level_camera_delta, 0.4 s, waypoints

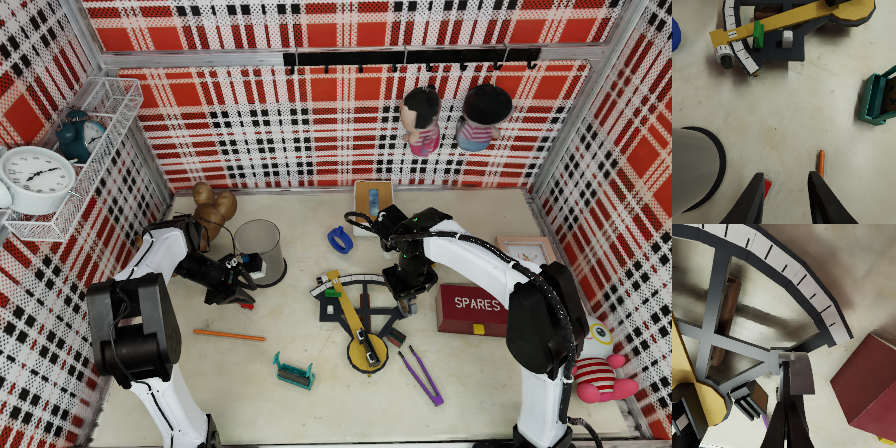R 145 784 444, 0 100 2, 93 -1 36, 4. L -203 775 445, 64 77 0, 0 -1 -100, 29. Camera 898, -1 77 64, 100 1 0

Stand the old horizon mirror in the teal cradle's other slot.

R489424501506496503496 L500500500500500500501
